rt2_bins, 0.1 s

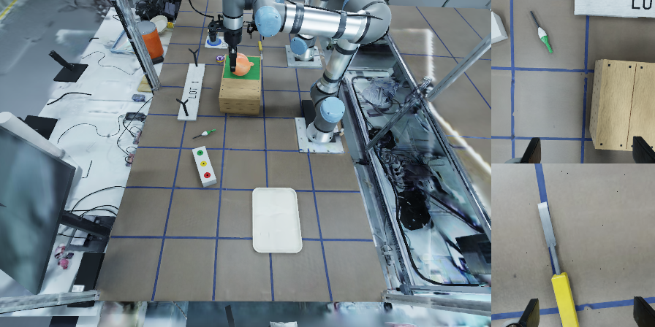R 353 -432 93, -4 0 -100, 99 -11 -4, 84. L 500 277 391, 3 -2 -100, 5 -100 2, 85. Camera 455 1131 1014, -2 -48 -87, -100 -1 3

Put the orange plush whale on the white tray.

0 125 127 125 128 128 134 1 128 128 128 128 128 128 0
